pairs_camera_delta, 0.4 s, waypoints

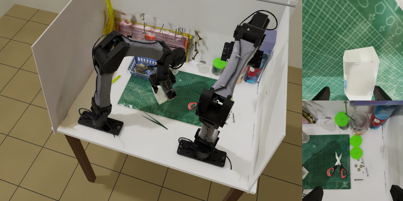R 335 -154 1064, 14 15 98, 95 26 -17, 92. L 50 -54 1310, 0 58 82, -91 33 -23, 62. Camera 1083, 0 -59 -81

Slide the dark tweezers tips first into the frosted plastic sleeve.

L: position x=-8 y=+51 z=-53 rotation rx=-0.7 ry=-7.6 rz=-9.9 grip=-15
